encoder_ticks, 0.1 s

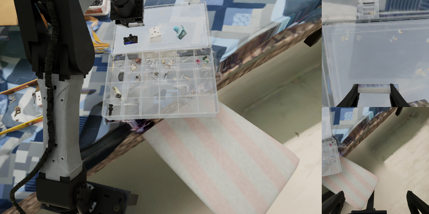R joints -12 77 98 -83 -6 -10, 278 -273 325, 47 0 -88, -1 -100 -1, 93. L joints 2 146 129 -57 0 -8, 554 246 37, 27 0 -96, 16 -99 4, 47. Camera 54 -6 559, 37 17 -91, 20 -97 -10
1913,2926,3166,1099,1984,1932,93,2070,3709,3514,1395,2050,1958,47

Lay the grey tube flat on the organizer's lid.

1913,2926,3166,1099,1984,1932,93,2070,3707,3506,1405,2049,1958,43
